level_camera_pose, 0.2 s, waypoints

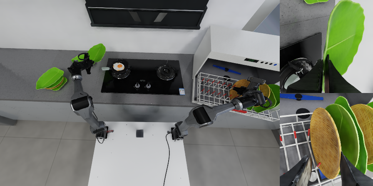R 673 626 362, 56 64 54, 79 -21 -57, 40. L -368 689 659, 13 58 80, 6 -81 58, 4. Camera 865, 1 88 48, 100 -1 0
R668656340556564554579479443040 L408672415513558580506419558004

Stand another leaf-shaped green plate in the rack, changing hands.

R658655346549565558581490442040 L418669415518559579507420559000
